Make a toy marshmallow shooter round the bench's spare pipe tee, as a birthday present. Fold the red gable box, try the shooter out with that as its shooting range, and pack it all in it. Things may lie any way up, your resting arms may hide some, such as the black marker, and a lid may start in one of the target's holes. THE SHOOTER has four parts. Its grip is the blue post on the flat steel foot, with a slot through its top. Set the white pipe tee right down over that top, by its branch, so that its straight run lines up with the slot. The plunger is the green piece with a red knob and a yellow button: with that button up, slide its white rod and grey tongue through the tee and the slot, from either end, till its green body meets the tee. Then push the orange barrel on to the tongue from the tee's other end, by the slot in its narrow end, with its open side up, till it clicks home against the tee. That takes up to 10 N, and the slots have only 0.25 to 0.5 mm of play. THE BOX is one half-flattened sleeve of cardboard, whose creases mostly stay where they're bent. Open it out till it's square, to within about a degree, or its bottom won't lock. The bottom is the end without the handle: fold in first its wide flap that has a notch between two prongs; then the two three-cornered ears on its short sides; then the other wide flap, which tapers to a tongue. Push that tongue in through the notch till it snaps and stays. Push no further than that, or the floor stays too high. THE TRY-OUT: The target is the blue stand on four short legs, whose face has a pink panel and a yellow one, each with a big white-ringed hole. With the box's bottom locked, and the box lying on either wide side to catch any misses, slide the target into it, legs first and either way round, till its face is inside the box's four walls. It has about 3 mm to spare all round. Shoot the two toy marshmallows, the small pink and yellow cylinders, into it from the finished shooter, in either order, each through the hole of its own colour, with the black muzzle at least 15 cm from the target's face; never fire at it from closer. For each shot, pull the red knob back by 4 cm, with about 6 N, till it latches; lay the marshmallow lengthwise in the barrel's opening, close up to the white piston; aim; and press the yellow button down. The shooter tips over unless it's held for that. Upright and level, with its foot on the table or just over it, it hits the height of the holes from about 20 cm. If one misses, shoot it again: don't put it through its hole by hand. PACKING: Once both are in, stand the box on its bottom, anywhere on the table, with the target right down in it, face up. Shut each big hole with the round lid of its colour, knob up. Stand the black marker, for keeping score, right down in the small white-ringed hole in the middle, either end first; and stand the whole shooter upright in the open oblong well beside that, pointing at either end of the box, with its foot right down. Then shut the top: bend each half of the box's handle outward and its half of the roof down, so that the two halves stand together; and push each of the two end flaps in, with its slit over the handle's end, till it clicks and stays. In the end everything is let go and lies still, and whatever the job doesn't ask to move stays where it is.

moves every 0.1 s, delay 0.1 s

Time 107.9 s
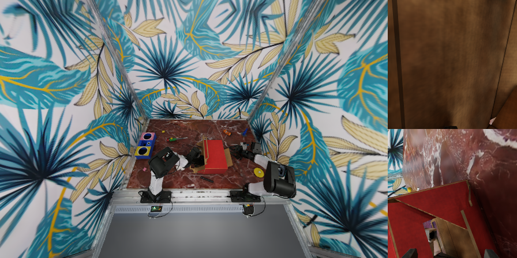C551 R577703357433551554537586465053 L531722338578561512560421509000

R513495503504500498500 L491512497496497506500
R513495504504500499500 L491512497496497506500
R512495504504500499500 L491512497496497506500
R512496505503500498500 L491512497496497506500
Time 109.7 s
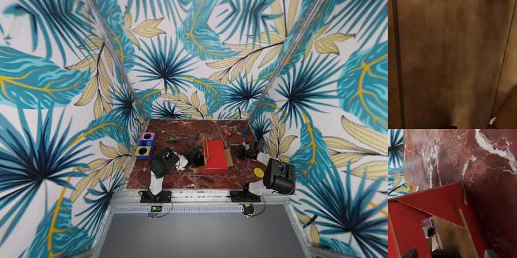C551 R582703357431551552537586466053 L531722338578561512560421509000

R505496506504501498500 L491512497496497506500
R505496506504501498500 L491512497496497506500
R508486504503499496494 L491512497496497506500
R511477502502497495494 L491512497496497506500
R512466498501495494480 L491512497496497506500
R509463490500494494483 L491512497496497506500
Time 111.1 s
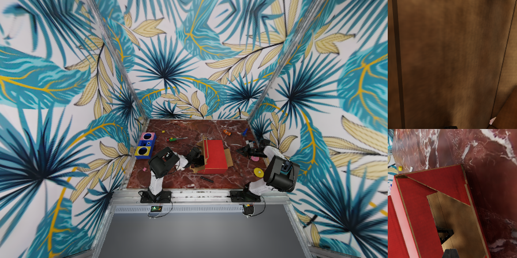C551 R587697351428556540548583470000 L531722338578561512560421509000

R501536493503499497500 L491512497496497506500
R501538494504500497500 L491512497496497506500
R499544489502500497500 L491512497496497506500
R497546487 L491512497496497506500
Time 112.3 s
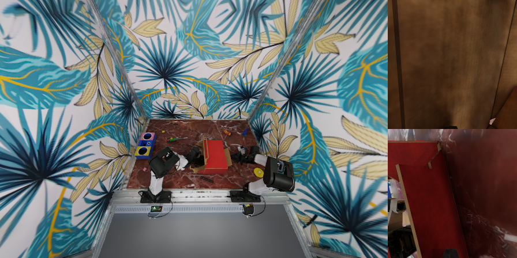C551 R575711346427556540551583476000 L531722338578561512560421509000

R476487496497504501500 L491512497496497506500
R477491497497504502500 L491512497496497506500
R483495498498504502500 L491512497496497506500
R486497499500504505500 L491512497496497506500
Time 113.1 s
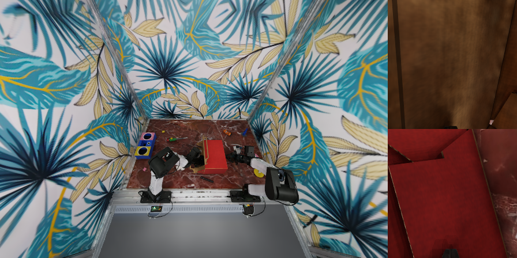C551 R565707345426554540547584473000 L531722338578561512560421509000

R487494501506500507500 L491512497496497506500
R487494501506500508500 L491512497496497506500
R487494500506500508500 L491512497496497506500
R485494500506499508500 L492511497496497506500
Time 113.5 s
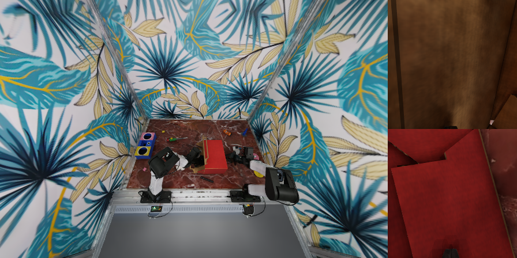C551 R563708346425549544542587475000 L531722338578561512561421509000

R487494499505498507500 L492512497496497505500
R489494498503497506500 L492512497496497505500
R491494497503497505500 L493511497496497505500
R491494496502497504500 L493511497497498505500
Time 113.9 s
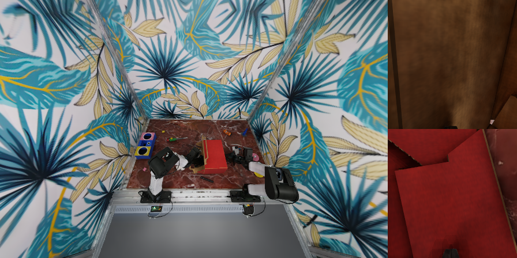C551 R561708346424546546539589476000 L531722338578562513561421510000

R491495496502497504500 L493512497497498505500
R492495496503497504500 L493512497497498505500
R491495496503497504500 L493512497497498505500
R491495496503497503500 L493511497497498505500
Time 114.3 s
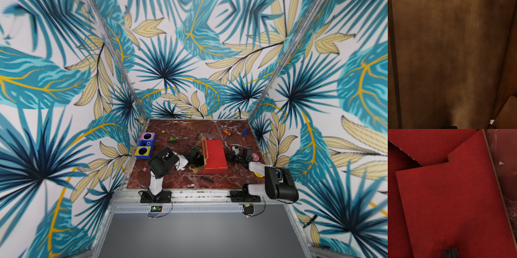C551 R561707346424546546539589476000 L531722338578562513561421510000

R491495496502497503500 L493511497497498505500
R492495496502497503500 L493512497497498505500
R492495496502496503500 L493512497497498505500
R491495496502496503500 L493511497497498505500
R491495496502496503500 L493512497497498505500
R489495496502496503500 L493512497497498505500
R486495496502497503500 L493512497497498505500
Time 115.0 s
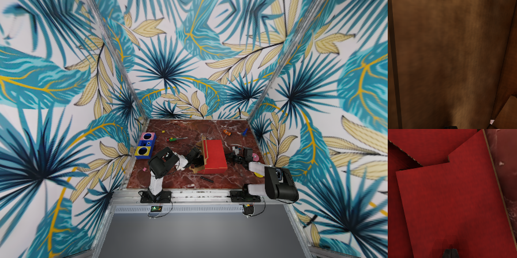C551 R561707346424546546539589476000 L531722338578562513561421510000

R486495496502497503500 L493511497497498505500
R488495496502497503500 L493512497497498505500
R491496495502497504500 L493511497497498505500
R491496495502497503500 L493511497497498505500
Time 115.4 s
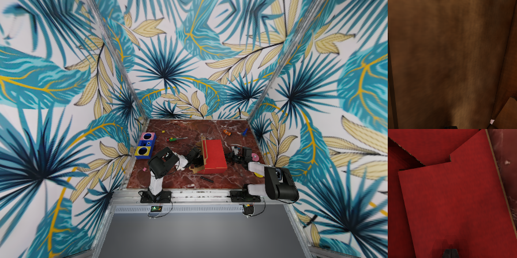C551 R560707347424546546539589476000 L531722338577562513561422510000

R491496495502497503500 L493511497497498505500
R491496495502497503500 L493512497497498505500
R491496495502497503500 L493512497497498505500
R491496495502497503500 L493511497497498505500
R491496495502497503500 L493512497497498505500
R491496495502497503500 L493512497497498505500
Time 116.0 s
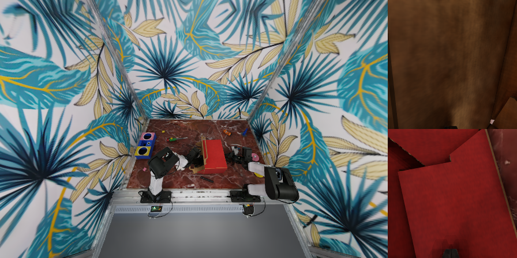C551 R560707347424545546539589476000 L531722338577562513561422510000

R492496495502497503500 L493511497497498504500
R494496495501497503500 L493511497497498504500
R498497497 L493512497497498504500
R499498497 L493512497497498504500
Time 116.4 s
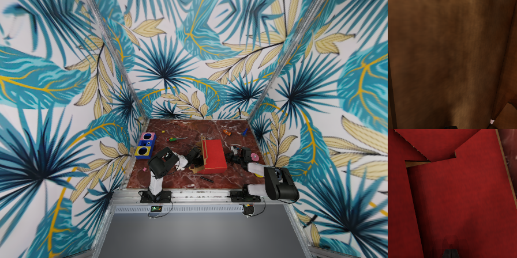C551 R558707346423544546538590479000 L531722338577562513561422510000

R499497497 L493512497497498504500
R499497497 L493511497497498504500
R499498497 L493512497497498504500
R499498497 L493512497497498504500
R499498497 L493512497497498504500
R499498497 L493511497497498504500
R499498497 L493511497497498504500
R499498497 L493512497497498504500
R499498497 L493511497497498504500
R500499498 L493511497497498504500
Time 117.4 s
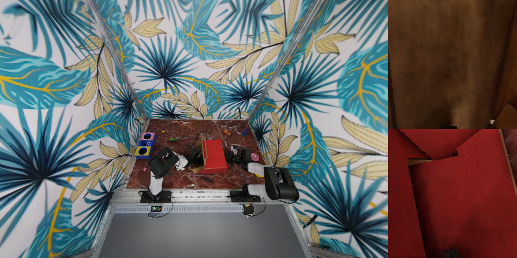C551 R558706346422543545537590479000 L531722338577562513561422510000

L493511497497498504500
L494511497497498504500
R513499500 L493512497497498504500
R524498500 L493511497497498504500
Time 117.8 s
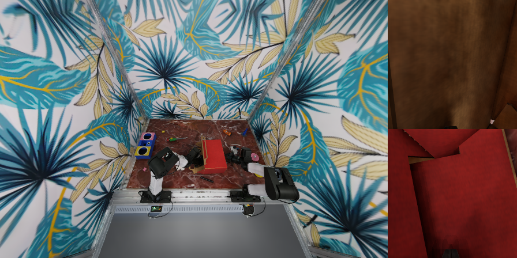C551 R558706345421542544536591479000 L531722338577562513561422510000

R534498502 L493511497497498504500
R538497506501501496500 L493512497497498504500
R539499506501500495500 L493511497497498504500
R539503503500500494500 L493511497497498504500
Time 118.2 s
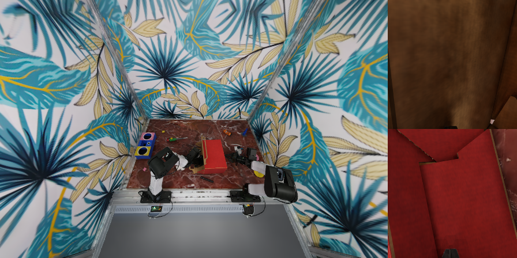C551 R566703345419538545532592480000 L531722338577562513561422510000

R537506500499500494500 L493512497497498504500
R532506497498499494500 L493512497497498504500
R526506497498498494500 L493512497497498504500
R518506496498498495500 L493512497497498504500
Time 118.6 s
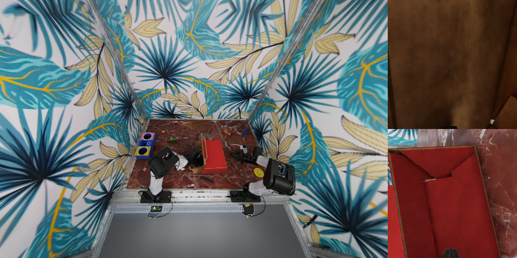C551 R577703347420538546532593480000 L531722338577562513561422510000

R515506496498499495500 L493512497497498504500
R515506496497500495500 L493512497497498504500
R517505499497500495500 L493511497497498504500
R518505500497500494500 L493511497497498504500
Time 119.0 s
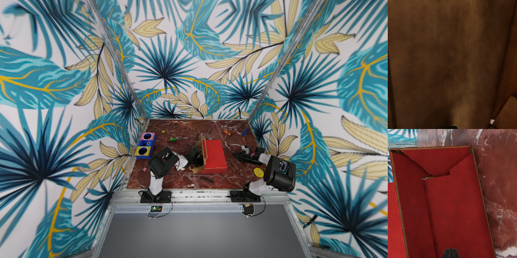C551 R580702346419538545533593482000 L531722338577562513561422510000

R517505500497500495500 L493511497497498504500
R516506498497500495500 L493512497497498504500
R516506498496500495500 L493512497497498504500
R513506498496500495500 L493512497497498504500
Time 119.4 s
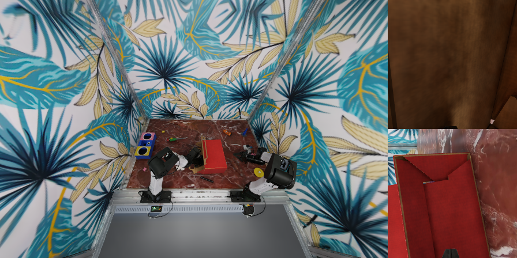C551 R583702347419538546533593482000 L531722338577562513561422510000

R510506498496500495500 L493512497497498504500
R508507498496500495500 L493511497497498504500
R508507498496500496500 L493511497497498504500
R508507498496500496500 L493511497497498504500
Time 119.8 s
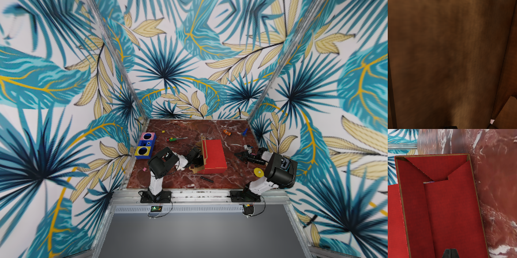C551 R584702347419538546534593483000 L531722338577562513561422510000

R508507499496500496500 L493512497497498504500
R508507499496501495500 L493511497497498504500
R509506500496501495500 L493511497497498504500
R509506500496501495500 L493511497497498504500
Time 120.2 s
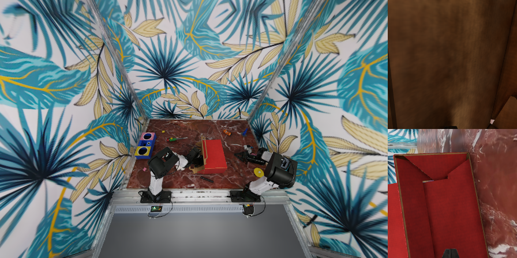C551 R584702347419538545534593483000 L531722338577562513561422510000

R509506500496501495500 L493511497497498504500
R508506500496501495500 L493512497497498504500
R508506500496501495500 L493512497497498504500
R508507499496501496500 L493512497497498504500
R507507499496500496500 L493512497497498504500
R507507499496500496500 L493511497497498504500
R506507499496500496500 L493511497497498504500
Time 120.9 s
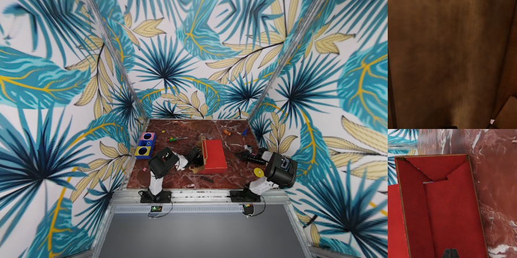C551 R585702347419538546533593483000 L531722338577562513561422510000

R506507498496500495500 L493511497497498504500
R506507498496500495500 L493511497497498504500
R498515498495500493500 L492504498497498504500
R490522499493499490500 L491496498497498504500
R482530498492499488500 L485489499497498504500
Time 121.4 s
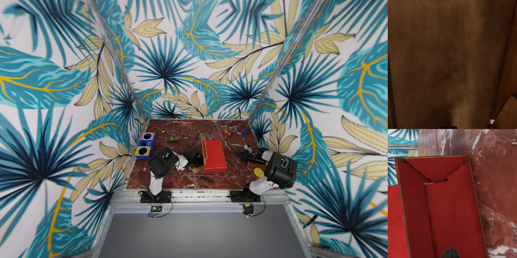C551 R584702347419538545534592483000 L531722337577562513562422510000

R479533499491500486500 L481481500497498504500
R481536503491502483500 L472475502
R482538507492504482500 L466469506
R494529510495505484500 L464464510505499496500
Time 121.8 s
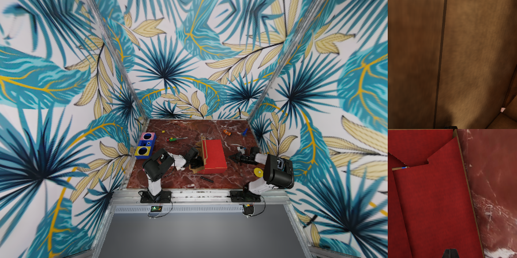C551 R572710344419546536541589479000 L523722333571570508568429517000

R505520511497507487500 L468459513508500493500
R514512512499508489500 L473454517512502492500
R513511508499507491500 L477451522515504492500
R512510505499505492500 L484454537521507496500
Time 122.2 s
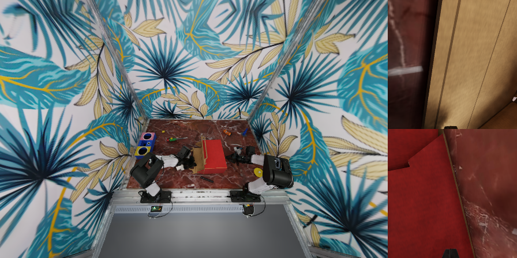C551 R569714346422552535546585476000 L507719332567574507571434523000

R511510503498505492500 L488461548526510500500
R511509502498504493500 L500464545525509498500
R511509502498504493500 L498465551528510501514
R510509502498504493500 L493469554529511505506
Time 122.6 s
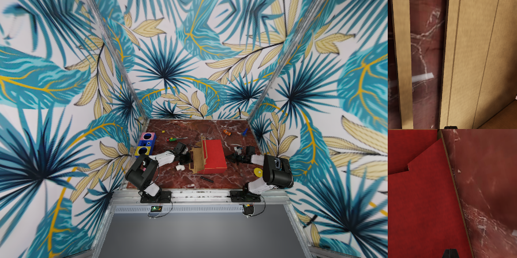C551 R570714346423552536546585476000 L500715338563577510576436512002

R510509502498504493500 L495470551526508503500
R510509502498504493500 L492468555527509504504
R510509502498504493500 L487469555528511507510
R510509502498504493500 L491470551525508504506
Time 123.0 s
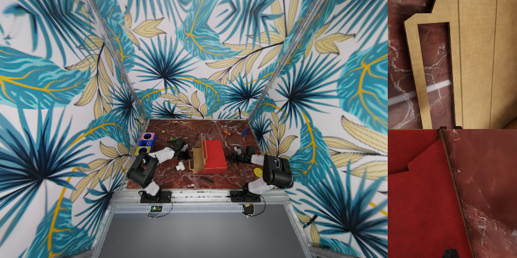C551 R570714346423552536546585476000 L496714345556582513582444497009

R510509502499504493500 L487468554526510506509
R511509502498504493500 L483468554526512508509
R511509502498504493500 L487469551524509506505
R510509502498504493500 L483467552525511508508
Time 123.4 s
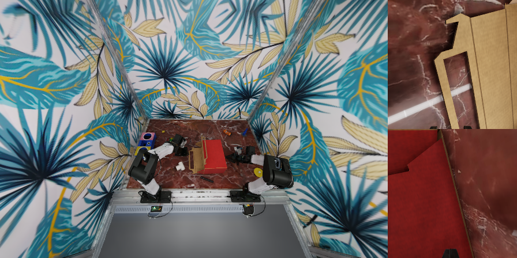C551 R570714346423552536546585476000 L489712353548586516587454483021

R510509501498504493500 L478468551525513510508
R510509501498504493500 L483469548523510507500
R510509502498504493500 L478468550523511508507
R510509502498504493500 L475468548522514511507
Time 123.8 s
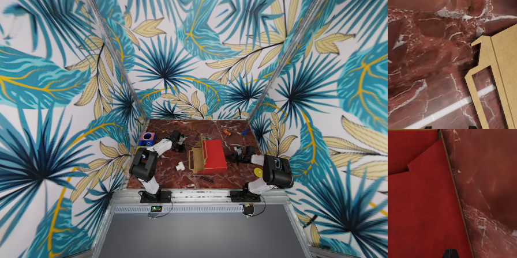C551 R570714346423552536546585476000 L482710359540590519589466470030

R510509502498504493500 L481468546521511508500
R510509502498504493500 L475467547521512510507
R510509502498504493500 L471467545520515512507
R509508501499503493500 L477469543519512509500
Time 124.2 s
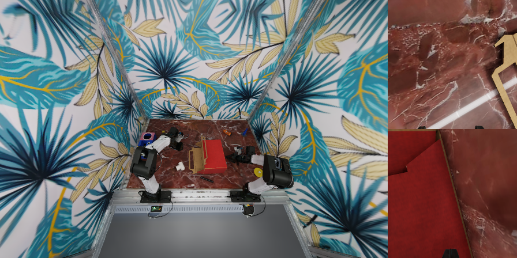C551 R570715346424553536547585475000 L474708364531593520588479457040

R507506501499502495500 L472467544519513510506
R505504500500502496500 L468468541517515512506
R504503500 L474469540517512509500
R503502500 L469468540516514511507
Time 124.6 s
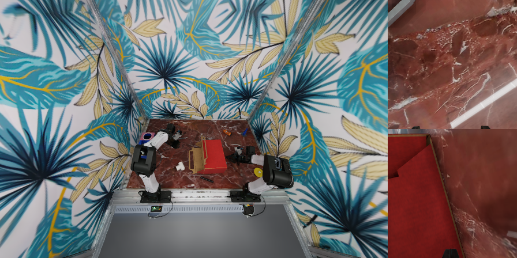C551 R571716346426556537550583474000 L465706369522596519583491445047

R502502501 L466468537515516513506
R502502501 L472469536515513510500
R502501500 L467468535514514511507
R502501500 L463468532513517513507
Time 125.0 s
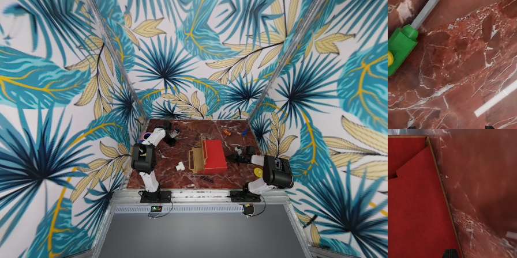C551 R571716347427557538550582474000 L456703372514597518576501434054

R502502500 L470469533513514510500
R502502500 L465469531512515511508
R502502500 L462468529510517512507
R502502500 L468471528511513510500
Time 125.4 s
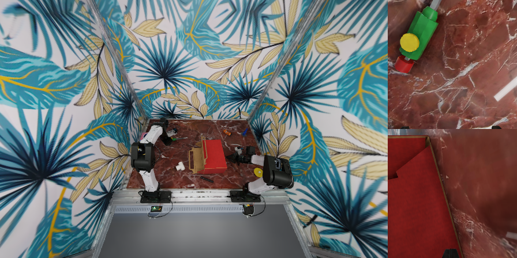C551 R571716347427557538550582474000 L447700374505599515564508424065

R502502500 L464470526510515511508
R502502500 L461469523508517512508
R502501500 L468470525509514509505
L463469523508515510509
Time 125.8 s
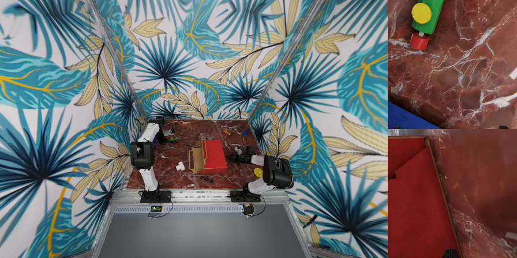C551 R572716347427557538551582473000 L437697374497599511551511415074

L460470518506517511509
L467472519507514509505
L463471516506515510509
L460470513503518511509
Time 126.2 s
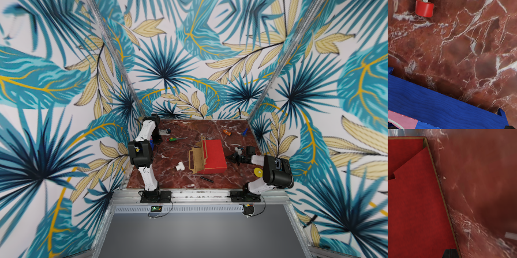C551 R572716347428557538551582473000 L428693373490599506537509408085

L467473516505514508505
L465473514505514508500
L467474511504514508500
L467474511504514508500
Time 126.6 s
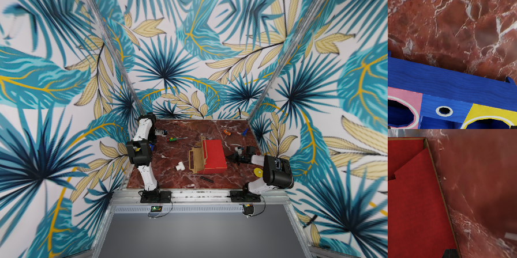C551 R572716347428557538551582473000 L419690371484599500522504403092

L474476514506510506500
L477478514506508505500
L479479514507508504500
L479479514507507504500
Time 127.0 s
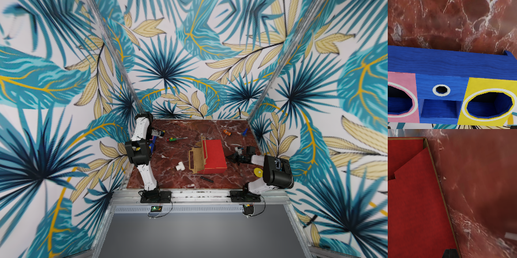C551 R572716347428558538551582473000 L414688369480598496511498401092

L479480514508506504500
L480480515508505504500
L482481516509504504500
L482481516509504504500
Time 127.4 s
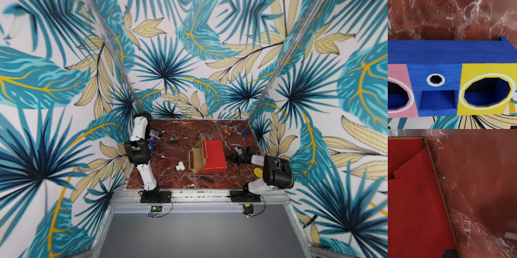C551 R572716347428558538551582473000 L411686368478597493504494400092

L482481515509504504500
L484482516510502503500
L486483518511501503500
L488485519512500503500
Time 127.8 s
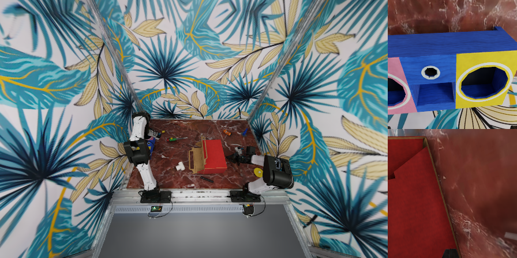C551 R572716347428558538551582473000 L409685367477597491500491400092

L489485519512499503500
L489485520512499502500
L489485520512499502500
L490485520513499502500
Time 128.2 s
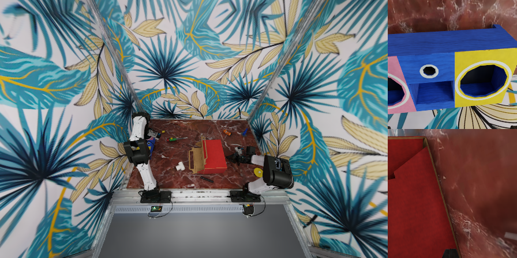C551 R572716347428558538551582473000 L408685367477597490499490400092

L490485519513499502500
L490485519513499502500
L490485519513499502500
L490485519513499502500
L490485519513498502500
L491485518512498502500
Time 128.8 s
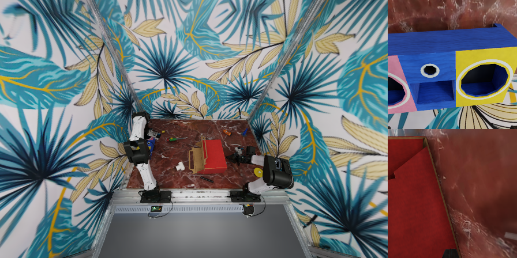C551 R572716347428558538551582473000 L407685367476597491499491400092

L493487516511499502500
L496489514509500502500
L496490512508500502500
L496490512508500502500
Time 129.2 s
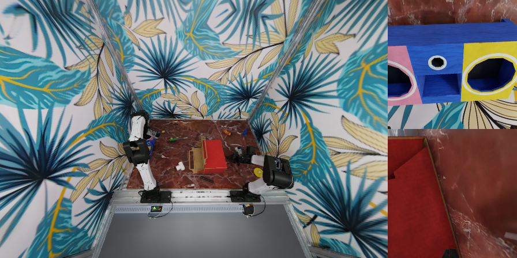C551 R572716347428558538551582473000 L406684369476597494500494400092

L497491512508500502500
L497491512508500501500
L497491511508499501500
L497491511508499501500
L497490511508499502500
L497490511508499502500
L497490511508499502500
L497491511508499501500
L497490511508499501500
L497491510507499501500
L497491508507499501500
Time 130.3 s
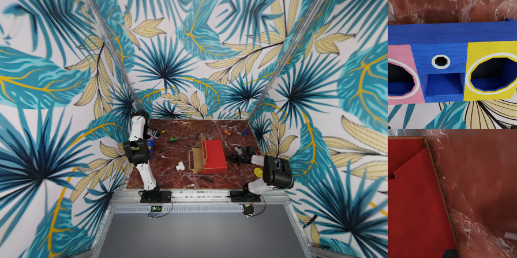C551 R572716347428558538551582473000 L406684369475597495500495400092

L497491508506499501500
L497491508506499501500
L497491507506499501500
L497491507506499501500
L498492507506499501500
L498491506506499501500
L498491506506499501500
L498492506505499501500
L498492506505499501500
L498492506505499501500
L498492506506499501500
L498492506506499501500
L498492506505500501500
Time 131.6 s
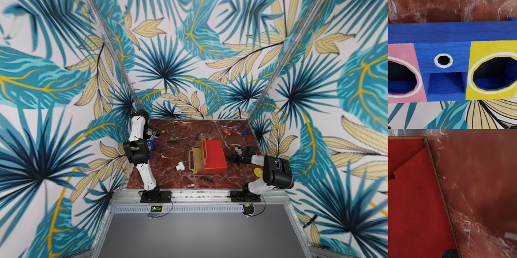C551 R572716347428558538551582473000 L406683370475597497500496400092

L498492504505500501500
L498492504504500501500
L498492504504499501500
L495504504504499501500
L493517504504500501500
L491527504504500501500
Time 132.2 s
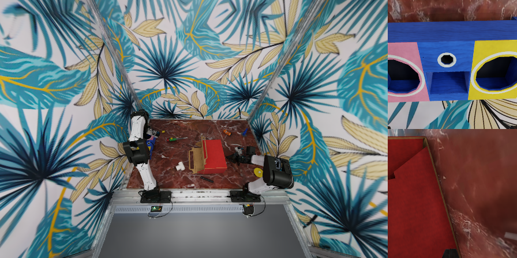C551 R572716347428558538551582473000 L406685371475597497500497400092

L490527505505500501500
L491516510507500501500
L492510511508501502500
L493507510507501502500
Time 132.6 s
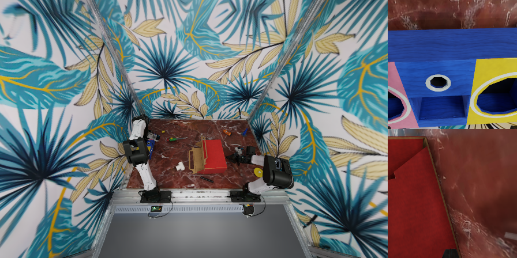C551 R572716347428558538551582473000 L403695370475597495501495400092

L494508507505501501500
L494505506505501501500
L495504506505501501500
L496505504504501501500
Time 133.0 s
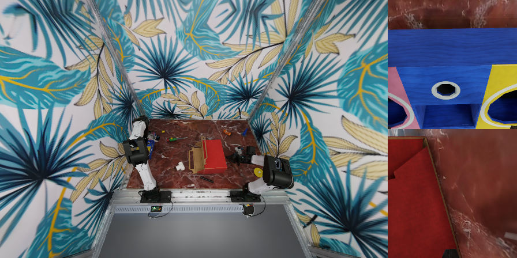C551 R572716347428558538551582473000 L402699371475597497501497400092

L496504504504500501500
L496504504504500501500
L496503504503500500500
L497501503
